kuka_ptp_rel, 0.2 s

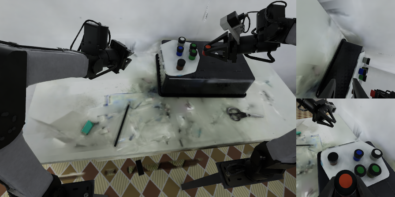R joints -10 95 72 -37 -59 -61, 393 -224 201, 39 81 -44, 91 -41 5, 32. L joints -23 106 64 10 21 -78, 449 60 134, 59 -63 -50, 34 -37 87, 30. Camera -27 80 567, 53 -13 -84, -14 -99 6

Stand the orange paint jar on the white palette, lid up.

R: PTP_REL {A1 2.42, A2 0.58, A3 -2.70, A4 5.47, A5 0.25, A6 2.33}
R: GRIP(25.9)
L: GRIP(30.5)
